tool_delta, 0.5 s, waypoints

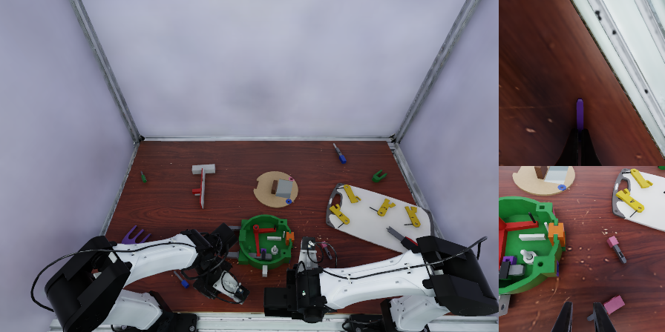R 141 763 292, 13 67 73, 99 -7 -12, 18. L -95 848 260, 22 97 -13, -55 1 -84, 5. Camera 862, -1 75 66, 100 2 0

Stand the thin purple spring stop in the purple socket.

R531512540496474490499 L514489469504506499495
